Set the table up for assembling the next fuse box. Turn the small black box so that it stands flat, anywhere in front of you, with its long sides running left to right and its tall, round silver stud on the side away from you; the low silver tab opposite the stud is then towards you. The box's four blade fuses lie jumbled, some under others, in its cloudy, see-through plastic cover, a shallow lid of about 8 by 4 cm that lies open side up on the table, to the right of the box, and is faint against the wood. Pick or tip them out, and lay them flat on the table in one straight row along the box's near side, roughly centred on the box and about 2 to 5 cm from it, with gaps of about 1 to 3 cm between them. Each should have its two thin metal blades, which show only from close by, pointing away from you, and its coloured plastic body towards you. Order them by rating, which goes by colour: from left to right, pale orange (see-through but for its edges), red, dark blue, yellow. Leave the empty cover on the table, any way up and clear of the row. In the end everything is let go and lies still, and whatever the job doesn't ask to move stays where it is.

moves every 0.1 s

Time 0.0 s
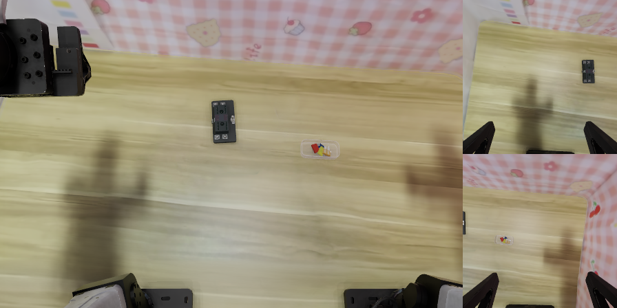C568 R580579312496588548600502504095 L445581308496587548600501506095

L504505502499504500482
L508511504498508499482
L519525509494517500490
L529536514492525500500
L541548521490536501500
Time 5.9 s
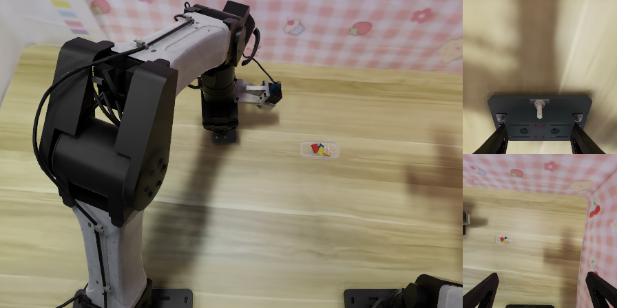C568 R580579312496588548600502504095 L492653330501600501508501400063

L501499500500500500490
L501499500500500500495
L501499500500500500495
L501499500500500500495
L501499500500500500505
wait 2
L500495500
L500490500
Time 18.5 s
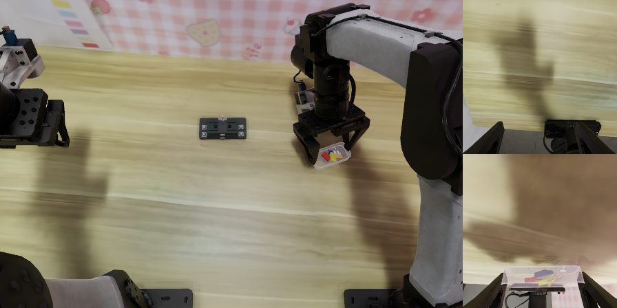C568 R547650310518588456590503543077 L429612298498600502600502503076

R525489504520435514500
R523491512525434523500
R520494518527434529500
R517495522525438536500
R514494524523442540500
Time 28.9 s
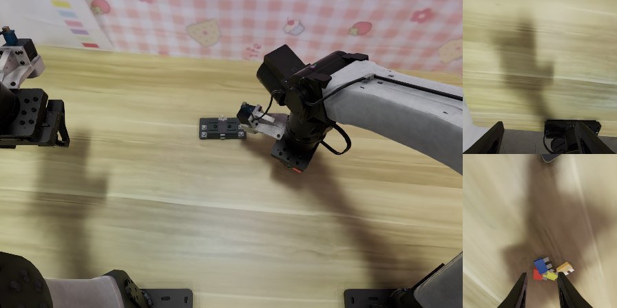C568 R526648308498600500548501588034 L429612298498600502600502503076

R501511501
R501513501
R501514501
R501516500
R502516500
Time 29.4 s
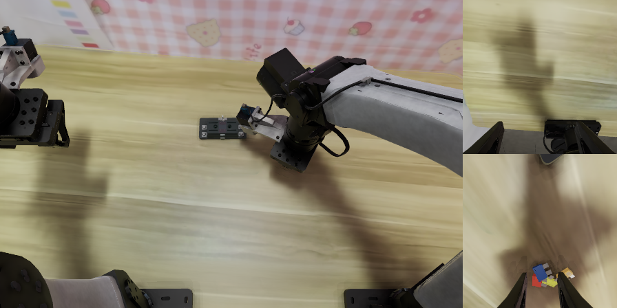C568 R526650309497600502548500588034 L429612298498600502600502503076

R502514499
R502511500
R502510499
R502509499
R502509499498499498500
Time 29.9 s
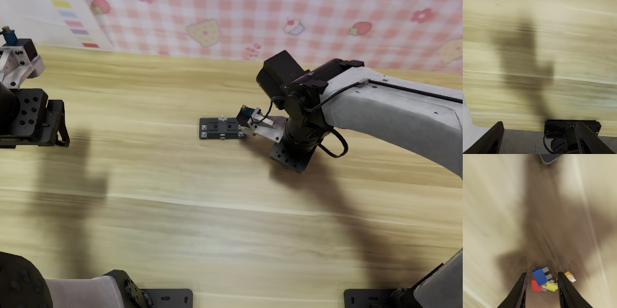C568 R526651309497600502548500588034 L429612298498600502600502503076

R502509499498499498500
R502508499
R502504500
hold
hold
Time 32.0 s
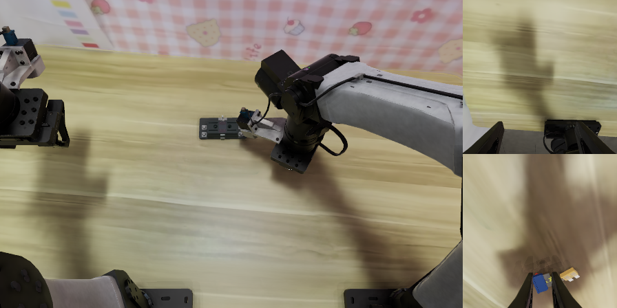C568 R527651307501600497547503588022 L429612298498600502600502503076

R498483504503501502500
R497485504503501502500
R498491503
R499497501
hold
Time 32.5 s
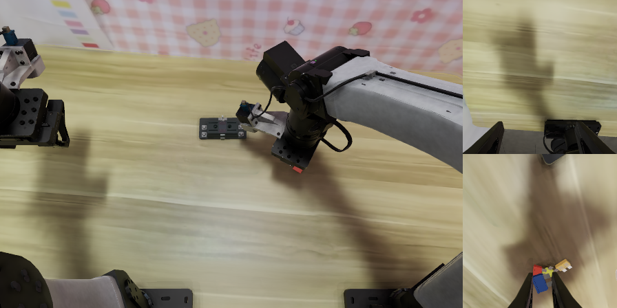C568 R526646308499600500547501588022 L429612298498600502600502503076

hold
hold
hold
R490500501500498500500
R480498501
R461496502500495500500
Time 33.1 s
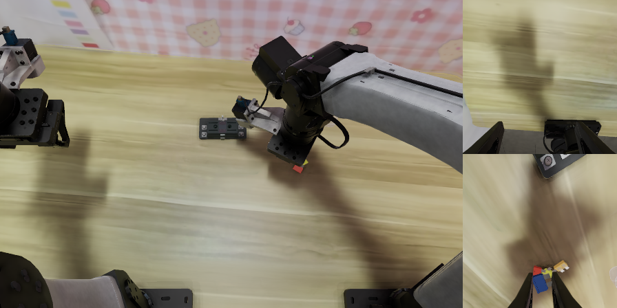C568 R522644310497600502546500589022 L429612298498600502600502503076

R446499500498493499500
R440506498497492498500
R442512496496493497500
R459520494496496496500
R473525494496498496500
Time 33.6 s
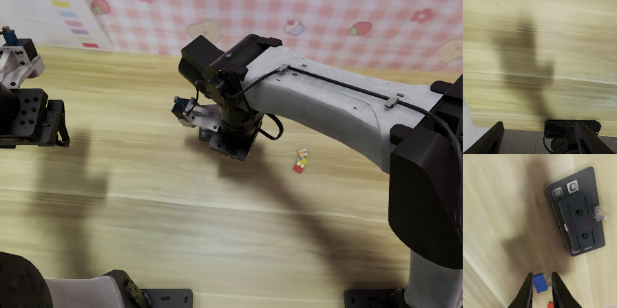C568 R498644311496600502536499593022 L429612298498600502600502503076

R490528494497500497500
R498528496497500497500
R500525498
R501525497
R502523496
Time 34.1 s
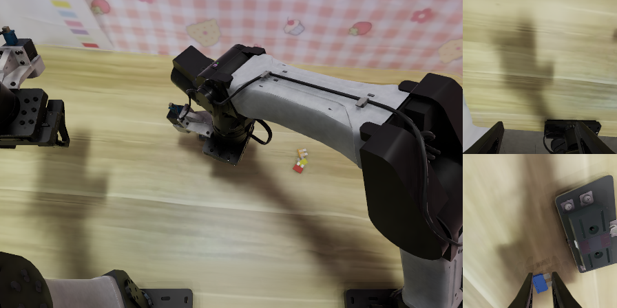C568 R496648311497600501537500593022 L429612298498600502600502503076

R502520495
R502518495
R503517495
R503517495498499498500
R503517494498499498500
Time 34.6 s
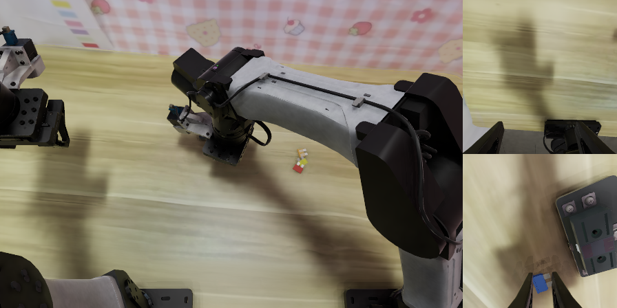C568 R497650311497600501537500593022 L429612298498600502600502503076

R503515495498499498500
R501509497
R499502499
hold
hold
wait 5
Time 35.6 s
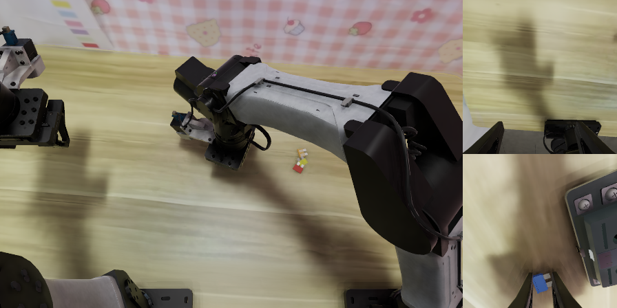C568 R497653310499600499537501593022 L429612298498600502600502503076

R499499500500500500514
R499499500500500500509
hold
hold
hold
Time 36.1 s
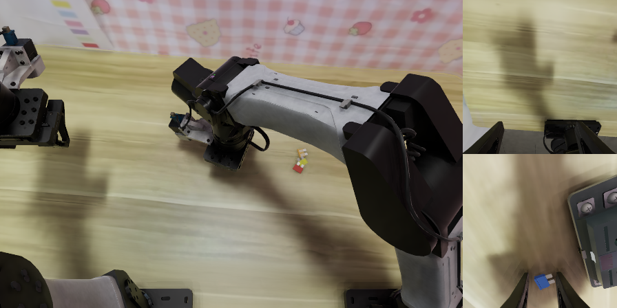C568 R497653310499600500536500593031 L429612298498600502600502503076

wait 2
R501498500
R501497500
R501488500
R500479501
R501471501500504501500
R503466501501507501500
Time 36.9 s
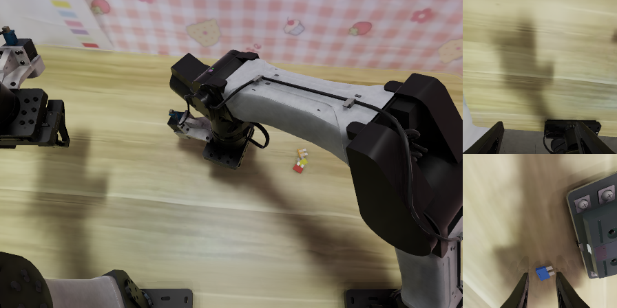C568 R497650309500600498537501593031 L429612298498600502600502503076

R513472499501520501500
R520477497502531501500
R530483497503547502500
R539490496502558501500
R541494497503567501500
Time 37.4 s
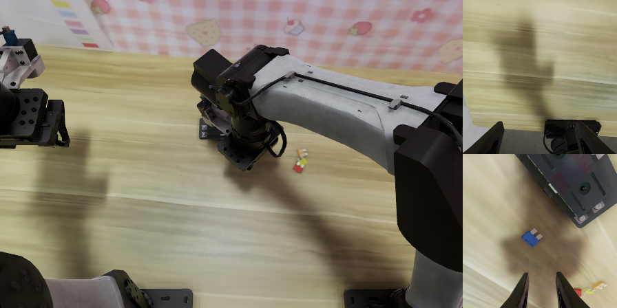C568 R506647307502600497568501574031 L429612298498600502600502503076

R540495499504573502500
R538496500505575502500
R537496501506575502500
R533496502506569501500
R530496502506563501500
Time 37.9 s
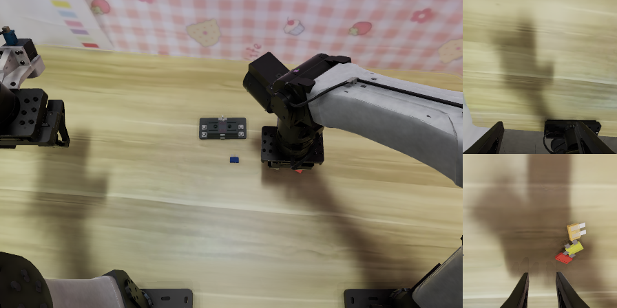C568 R525648305503600497599497488031 L429612298498600502600502503076

R522495503505549501500
R516495503505538501500
R508495505505524501500
R504495504505514501500
R502495504504508501500
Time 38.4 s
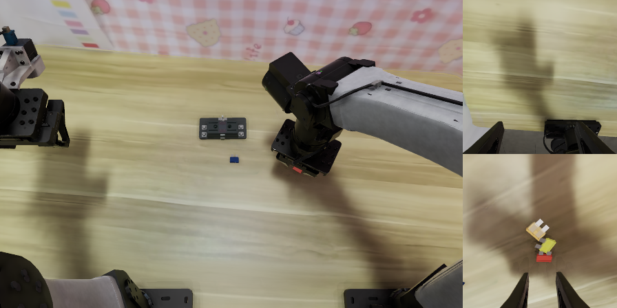C568 R529648305502600498588498453031 L429612298498600502600502503076

R503495504504505501500
R503494504504503500500
R503494503504502500500
R503495503503502500500
R503497503
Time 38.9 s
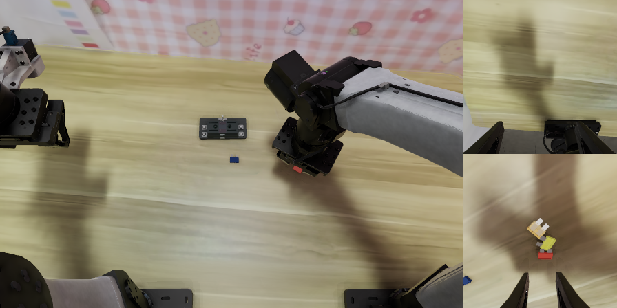C568 R529646306500600500586500449031 L429612298498600502600502503076

R503500502
R503501501
R502501501
hold
hold
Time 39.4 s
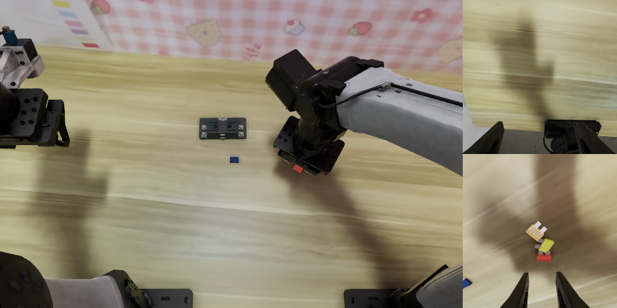C568 R530646306501600501586500449031 L429612298498600502600502503076

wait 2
R501503500
R502506500
R503510500
R502512500
R501513501
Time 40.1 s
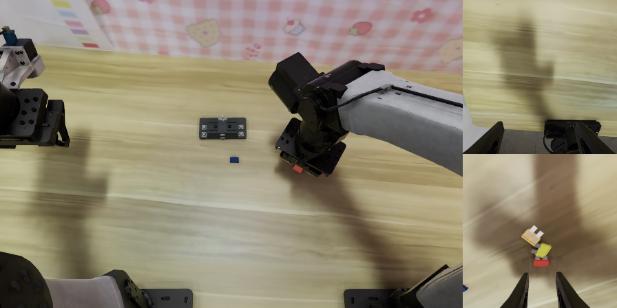C568 R531648306501600502585500448031 L429612298498600502600502503076

R499510501
R499511501
R500513500
R500516499
R501515498
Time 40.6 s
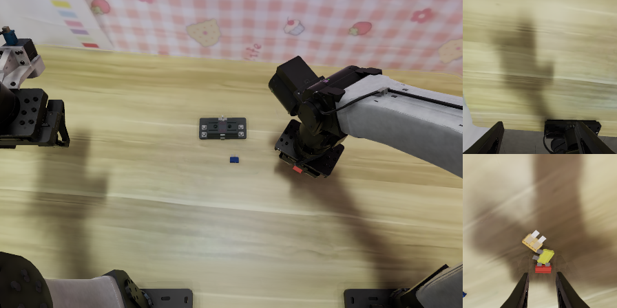C568 R531650307500600503585501448031 L429612298498600502600502503076

R500512499
R500509499
R500508499
R501508498
R501508497498498499500
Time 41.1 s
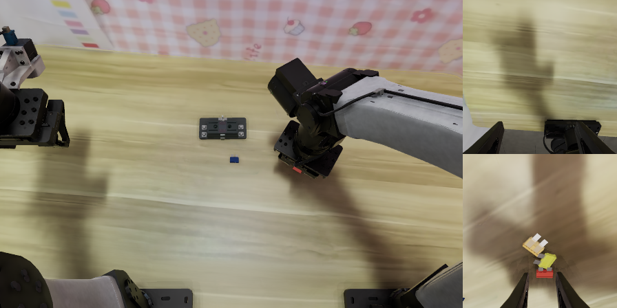C568 R531651307500600503585502448031 L429612298498600502600502503076

R501507497
R500503499
hold
hold
hold
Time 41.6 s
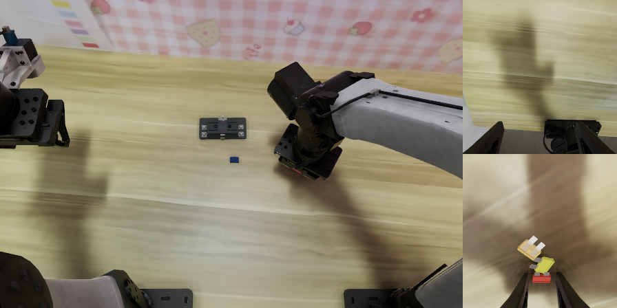C568 R531653306501600501586500449031 L429612298498600502600502503076

hold
R499502501500500500495
R499504501500500500495
R499504501500500500492
R500503500500500500492
R500503499500500500492
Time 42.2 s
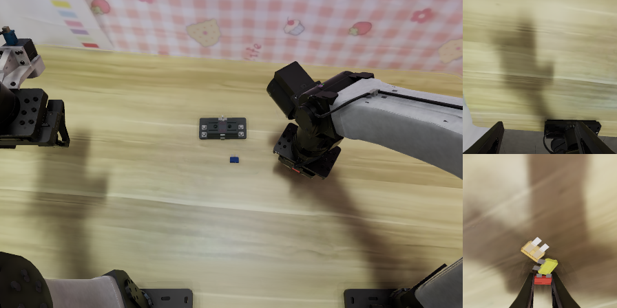C568 R531653307500600502586501449020 L429612298498600502600502503076

R501503498499500499492
R502495498499500499492
R502487498499500499493
R502479498499500499495
R501472499500500499506
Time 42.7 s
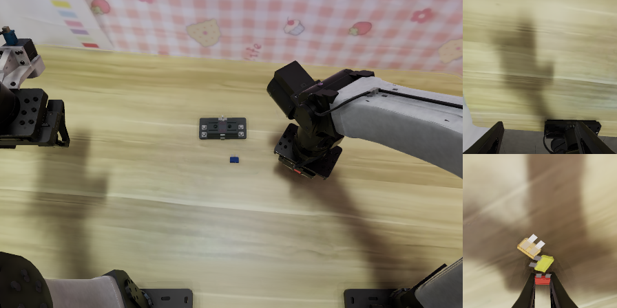C568 R531652306501600500586499449017 L429612298498600502600502503076

R499474501
R500479501
R500484500
R499486502
R498486503
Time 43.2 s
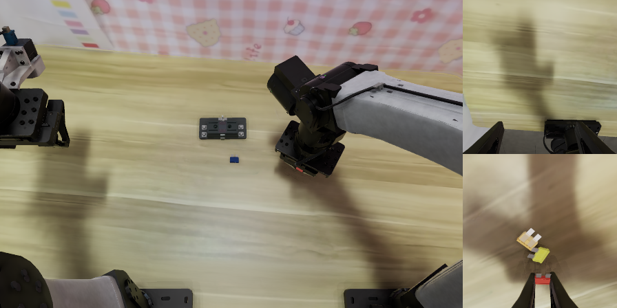C568 R532650306502600499586497449017 L429612298498600502600502503076

R498486503503501502500
R498488503503501502500
R498492502
R499497501
hold
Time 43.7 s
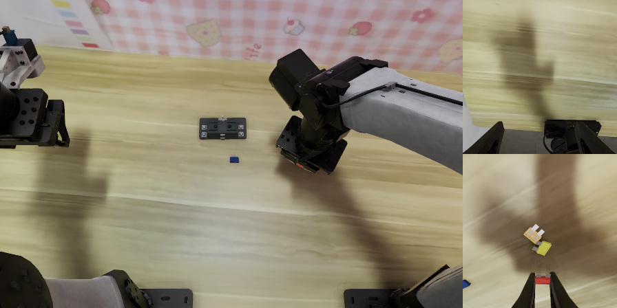C568 R531646307501600502586500449017 L429612298498600502600502503076

hold
hold
R490499501500496500500
R479498502500492500500
R458496505499484500500
R441498504498477499500
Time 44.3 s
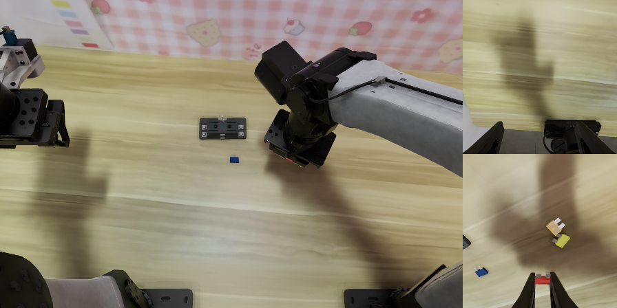C568 R522643309499600504590503456017 L429612298498600502600502503076

R430503503497471498500
R427505501497468497500
R433511499496468496500
R440517499496470496500
R462525496496477495500
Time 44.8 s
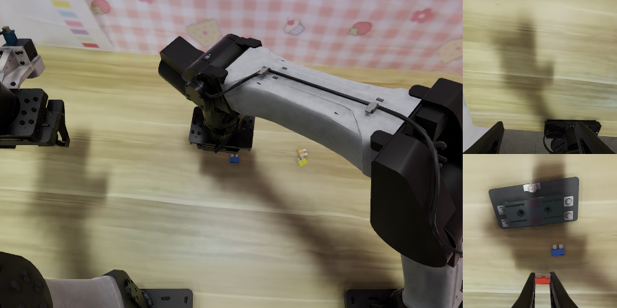C568 R493642312496600505599504490017 L429612298498600502600502503076

R480529495496484495500
R495529494496490495500
R499528496497494497500
R499525497498496498500
R498524498499497499500
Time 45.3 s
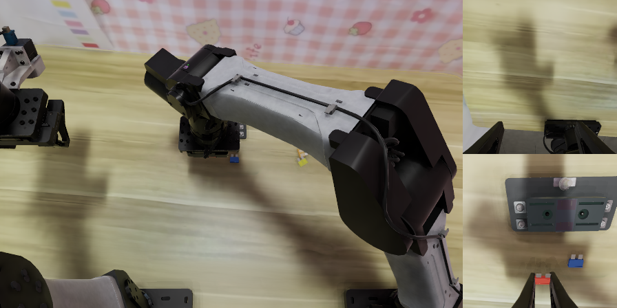C568 R488648311498600503600502501017 L429612298498600502600502503076

R500523496498497498500
R501522495498497497500
R502520495497497497500
R502520495497497497500
R502519495497497497500
R502519495497497497500
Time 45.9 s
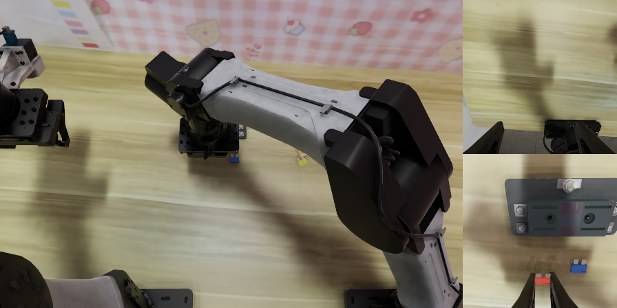C568 R487650311499600503600501502017 L429612298498600502600502503076

R502516495498498498500
R501510496
R499503498
R497499500
R498499501
R498499501
R498499501
R498499500
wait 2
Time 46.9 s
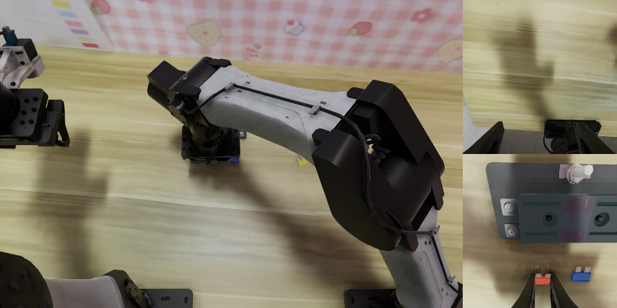C568 R488653310501600501600499504017 L429612298498600502600502503076

R499499500500500500514
R499499500500500500514
R498499500500500501509
hold
hold
